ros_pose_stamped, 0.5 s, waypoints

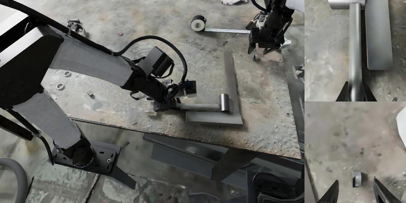R 507 -229 33, 15 0 -99, 5 -100 1, 50. L 227 37 22, 10 -58 -81, -99 -12 -4, 20. Camera -89 -3 574, 49 20 -85, 22 -97 -11
right_pose: {position: {x: 0.5071, y: -0.2291, z: 0.0334}, orientation: {x: 0.997, y: 0.026, z: 0.075, w: 0.001}}
right_gripper: {position: 0.0497}
left_pose: {position: {x: 0.2271, y: 0.0366, z: 0.0223}, orientation: {x: 0.708, y: -0.636, z: 0.241, w: 0.191}}
left_gripper: {position: 0.0199}

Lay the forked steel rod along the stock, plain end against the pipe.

right_pose: {position: {x: 0.5014, y: -0.2315, z: 0.0175}, orientation: {x: 0.998, y: 0.022, z: 0.062, w: 0.000}}
right_gripper: {position: 0.0494}
left_pose: {position: {x: 0.2216, y: 0.0331, z: 0.0163}, orientation: {x: 0.714, y: -0.633, z: 0.232, w: 0.188}}
left_gripper: {position: 0.0000}
